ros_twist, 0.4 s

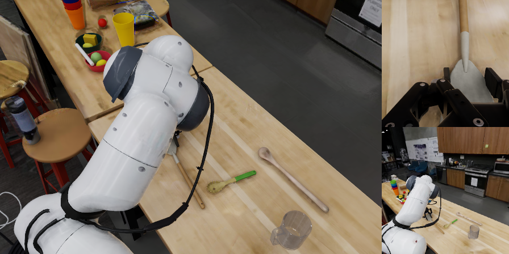R 429 252 14, -23 -68 -69, -95 32 -1, 51. Camera -12 -292 919, 46 47 -75, 71 -71 0

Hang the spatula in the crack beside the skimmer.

twist: {linear: {x: 0.000, y: 0.001, z: 0.049}, angular: {x: 0.02, y: 0.00, z: -0.02}}
gripper: {position: 0.012}
